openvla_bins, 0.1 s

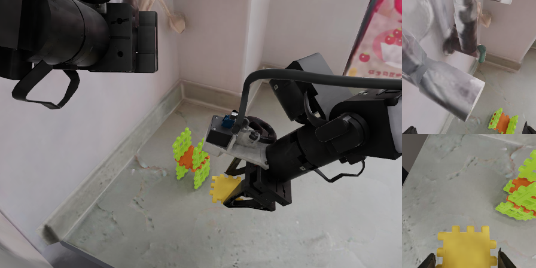R 50 84 468, -64 46 62, 16 -71 69, 54. L -113 -112 374, 6 -20 98, 100 3 -5, 92. Camera 494, -2 -71 -70

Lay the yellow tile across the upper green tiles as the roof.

124 114 128 129 133 136 136 128 128 128 128 128 128 255
